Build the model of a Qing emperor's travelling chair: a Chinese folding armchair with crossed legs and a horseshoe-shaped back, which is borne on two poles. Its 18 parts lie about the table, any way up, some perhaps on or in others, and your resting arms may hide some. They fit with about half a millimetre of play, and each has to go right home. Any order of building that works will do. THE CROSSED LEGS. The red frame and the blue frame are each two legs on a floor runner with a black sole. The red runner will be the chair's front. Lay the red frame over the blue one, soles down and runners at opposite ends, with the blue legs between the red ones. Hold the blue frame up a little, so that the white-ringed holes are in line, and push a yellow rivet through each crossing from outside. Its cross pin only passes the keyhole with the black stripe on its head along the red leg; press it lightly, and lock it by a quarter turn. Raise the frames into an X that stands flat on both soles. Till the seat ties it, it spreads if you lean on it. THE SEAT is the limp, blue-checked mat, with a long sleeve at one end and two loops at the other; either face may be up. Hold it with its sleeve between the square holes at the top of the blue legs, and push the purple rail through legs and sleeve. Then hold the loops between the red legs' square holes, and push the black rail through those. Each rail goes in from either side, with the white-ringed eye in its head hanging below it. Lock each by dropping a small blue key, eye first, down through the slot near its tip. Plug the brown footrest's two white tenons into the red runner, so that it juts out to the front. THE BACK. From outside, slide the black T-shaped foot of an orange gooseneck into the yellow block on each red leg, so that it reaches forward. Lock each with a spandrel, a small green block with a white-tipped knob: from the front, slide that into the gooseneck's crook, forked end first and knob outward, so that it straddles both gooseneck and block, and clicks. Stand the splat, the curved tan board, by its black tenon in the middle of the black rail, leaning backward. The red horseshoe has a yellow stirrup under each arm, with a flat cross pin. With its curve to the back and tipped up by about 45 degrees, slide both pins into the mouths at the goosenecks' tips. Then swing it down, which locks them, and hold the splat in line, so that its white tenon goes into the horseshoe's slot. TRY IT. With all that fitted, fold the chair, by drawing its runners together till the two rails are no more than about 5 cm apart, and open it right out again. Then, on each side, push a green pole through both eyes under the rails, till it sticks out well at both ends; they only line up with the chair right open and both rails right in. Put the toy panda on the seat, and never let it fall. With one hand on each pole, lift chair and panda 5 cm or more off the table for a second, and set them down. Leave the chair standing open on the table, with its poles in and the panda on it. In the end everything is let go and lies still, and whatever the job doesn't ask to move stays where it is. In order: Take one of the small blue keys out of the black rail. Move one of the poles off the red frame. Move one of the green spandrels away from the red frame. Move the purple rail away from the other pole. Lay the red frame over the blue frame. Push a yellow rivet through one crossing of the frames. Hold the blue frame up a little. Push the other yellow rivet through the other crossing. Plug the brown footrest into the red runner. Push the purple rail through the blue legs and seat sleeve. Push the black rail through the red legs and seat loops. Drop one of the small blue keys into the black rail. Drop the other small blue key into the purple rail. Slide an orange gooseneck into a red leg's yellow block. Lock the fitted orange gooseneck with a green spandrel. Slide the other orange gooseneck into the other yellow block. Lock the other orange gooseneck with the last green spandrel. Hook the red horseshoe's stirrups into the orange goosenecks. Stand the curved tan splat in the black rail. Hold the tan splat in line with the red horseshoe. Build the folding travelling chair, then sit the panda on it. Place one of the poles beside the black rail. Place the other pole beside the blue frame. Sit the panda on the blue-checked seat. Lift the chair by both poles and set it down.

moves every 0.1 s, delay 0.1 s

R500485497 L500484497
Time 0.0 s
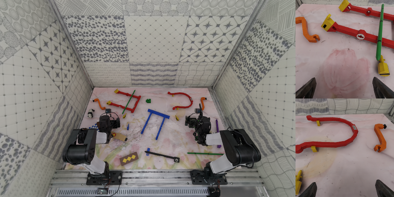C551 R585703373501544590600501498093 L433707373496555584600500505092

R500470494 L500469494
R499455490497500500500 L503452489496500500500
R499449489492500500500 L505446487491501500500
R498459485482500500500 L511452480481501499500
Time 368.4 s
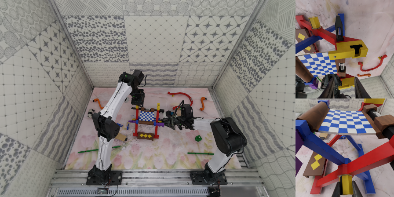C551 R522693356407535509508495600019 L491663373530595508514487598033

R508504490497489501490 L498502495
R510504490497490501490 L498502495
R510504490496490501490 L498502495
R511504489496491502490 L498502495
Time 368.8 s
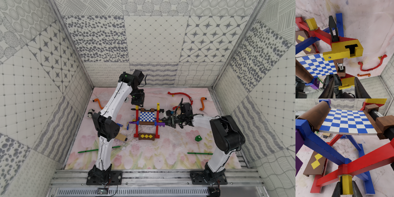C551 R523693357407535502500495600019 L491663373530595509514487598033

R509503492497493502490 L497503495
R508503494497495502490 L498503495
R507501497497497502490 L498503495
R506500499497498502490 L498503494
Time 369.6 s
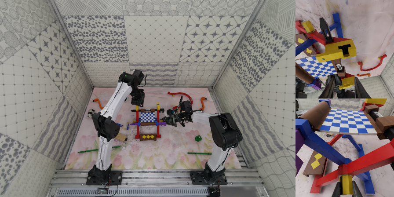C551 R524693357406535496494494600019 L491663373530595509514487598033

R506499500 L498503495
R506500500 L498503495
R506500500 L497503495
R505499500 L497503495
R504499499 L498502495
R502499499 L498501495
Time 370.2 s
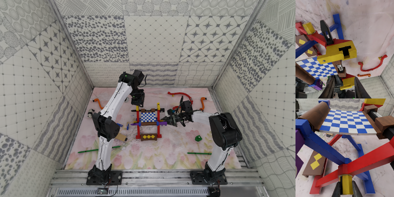C551 R525693358406534496494495600019 L490663373530595508514487598033

L498501495
L498501495
L498501495
L498501495
L498501495
L498501495
L498501495
L498501495
L494501492502506502500
L490501489507512504500
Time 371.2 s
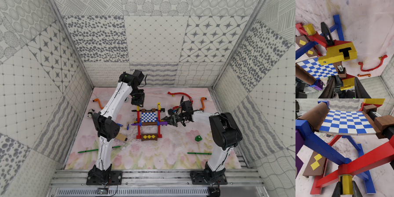C551 R525693358406534496494495600019 L490664373529595507514488598033

L488497489513517505500
L491486500522520503500
L495482513529521501500
L499484521532522500500
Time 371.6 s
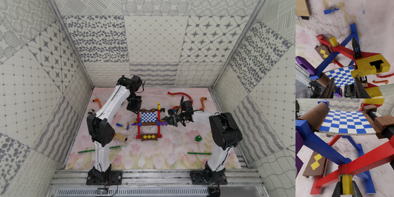C551 R525693358406534496494495600019 L484667362522598498527496596033

L503487526533522500500
L505486529534523500500
L505485530534523500500
L505483530534523500500
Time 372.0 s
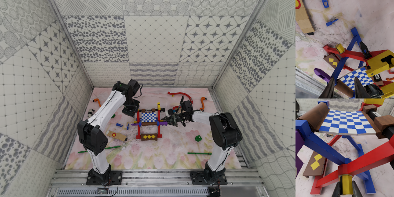C551 R525693358406534496494495600019 L478667356516598506549486586033

L504482530534522501500
L505481530535522502500
L505481530535522503500
L504480530534522503500
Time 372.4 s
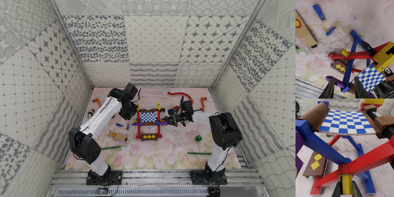C551 R525693358406534496494496600019 L474668353513598516568479571033

L504479530534521503500
L504478530534521504500
L504478529534521505500
L504476529534521505500
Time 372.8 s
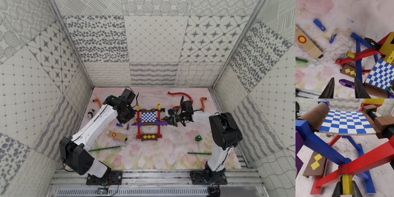C551 R525693358406534496494496600019 L470669349509596526583478551033

L503476529533520506500
L503475529533519507500
L503477529533519508500
L503479528532519508500
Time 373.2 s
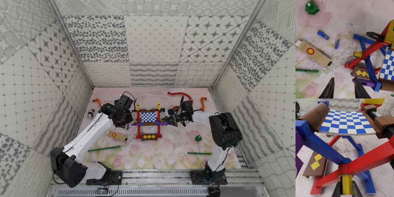C551 R525693358406534496494496600019 L467669346506593535593482533033

L503481527532518509500
L503483527533518508500
L503492527533518508500
L503499528533517507500
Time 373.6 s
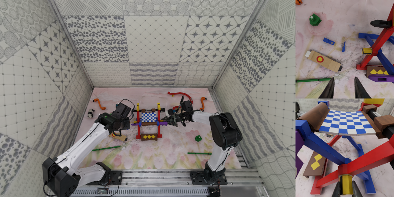C551 R525693358406534496494496600019 L462674342501589546599495509033

L509505532531513503500
L514506536528509499500
L518506539527506495500
L520506540526504492500
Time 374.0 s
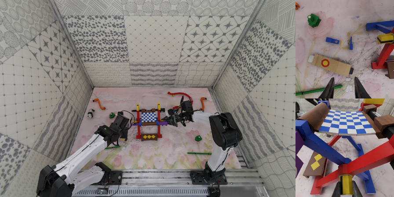C551 R525693358406534496494496600019 L458687339497586552600506494033

L520506540525502490500
L521502541525501489500
L521492542524500489500
L521489541524499489500
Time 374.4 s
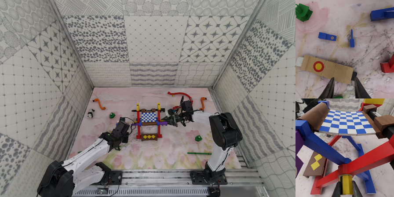C551 R525693358406534496494496600019 L458701338498585553599508491033

L521486541524499489500
L519487538522499489500
L518486537521499490500
L519482537522499489500
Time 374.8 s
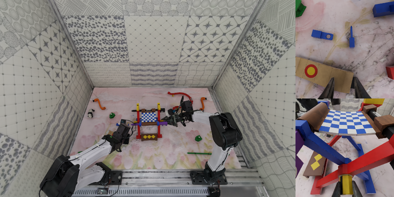C551 R525693358406534496494496600019 L458706339498584555599508491033

L519481536521499490500
L518480536521499490500
L517479536520499490500
L516480535520499490500
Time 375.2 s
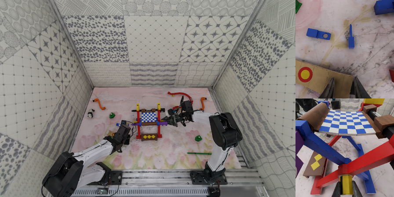C551 R525693358406534496494496600019 L459710340499583556599507491033

L516480534520499490500
L517477533520499490500
L516476531518499491500
L515477529517499491500
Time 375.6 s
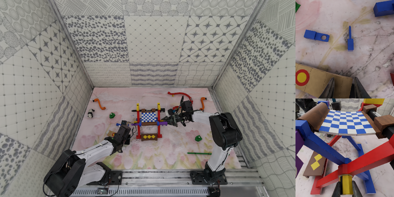C551 R525693358406534496494496600019 L459711341500581558599507491033

L515477529517499492500
L515477529517499492500
L514477529517499491500
L514477527516499491500
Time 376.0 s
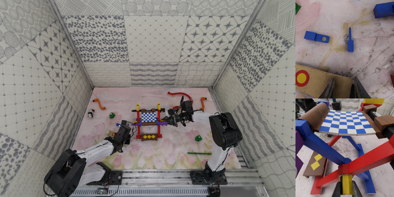C551 R525693358406534496494496600019 L460711342500581559599507492033

L513477526515500492500
L513478524514500492500
L512480522513500493500
L510482519511500494500
